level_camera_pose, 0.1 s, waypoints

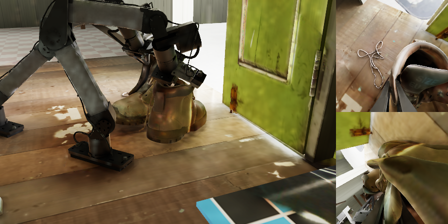R 13 294 979, 15 75 65, -43 64 -63, 22. L -84 281 1201, 31 80 51, 81 5 -58, 12. Camera 493, 0 38 93, 100 0 0
R503573495515575565457564437022 L479570550531580551581505442012

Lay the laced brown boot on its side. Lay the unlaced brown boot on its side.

R504573495517574565459566437000 L481570551534578553582503443000
